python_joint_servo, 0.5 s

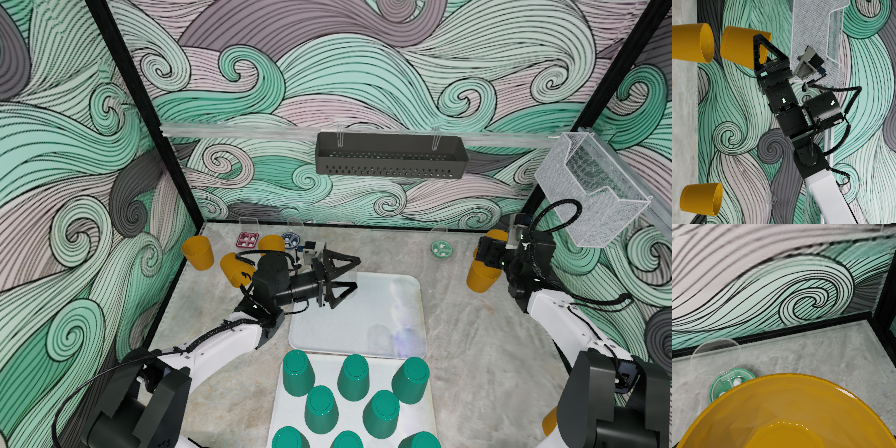R joints -8 100 71 2 -2 5, 518 -373 207, 90 -10 -44, -15 -98 -9, 83. L joints -24 91 53 36 46 -89, 359 14 268, 34 -94 -2, 2 -1 100, 92. Camera -46 39 852, 69 3 -72, 5 -100 1
right.servo_j([-0.141, 1.741, 1.237, 0.041, -0.033, 0.088])
right.gripper.move(0.083)
left.servo_j([-0.412, 1.596, 0.925, 0.630, 0.804, -1.557])
left.gripper.move(0.092)

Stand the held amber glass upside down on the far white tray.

right.servo_j([-0.085, 1.575, 1.145, -0.034, -0.239, 0.467])
right.gripper.move(0.042)
left.servo_j([-0.409, 1.599, 0.927, 0.636, 0.816, -1.558])
left.gripper.move(0.093)
